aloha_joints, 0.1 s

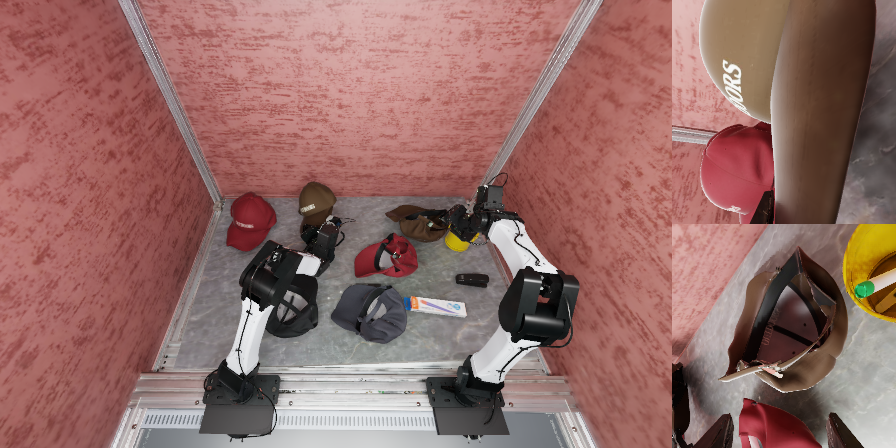R joints -9 101 84 -36 -18 39, 466 -324 190, 61 21 -76, -46 -69 -56, 52. L joints -28 129 71 32 -52 46, 522 163 82, 87 42 -28, -7 -45 -89, 9. Camera -117 60 890, 63 -1 -77, 1 -100 1
[-0.495, 2.245, 1.235, 0.557, -0.909, 0.811, 0.10, -0.162, 1.760, 1.470, -0.632, -0.320, 0.684, 0.58]

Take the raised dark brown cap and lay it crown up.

[-0.486, 2.272, 1.271, 0.387, -0.978, 0.770, 0.03, -0.213, 1.809, 1.517, -0.901, -0.187, 0.939, 0.59]
